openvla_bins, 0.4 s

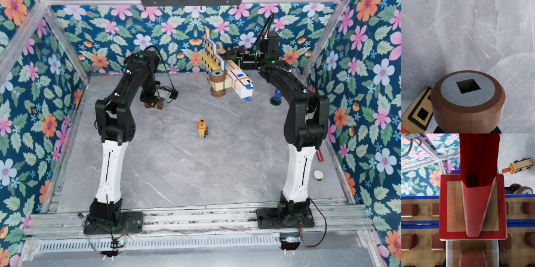R 73 -273 848, -98 -8 20, 8 72 68, 32. L -209 -140 999, -1 44 90, -12 89 -44, 32. Camera 877, 1 -51 -86

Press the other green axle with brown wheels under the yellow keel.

128 128 128 128 128 128 0 146 114 118 151 143 81 0
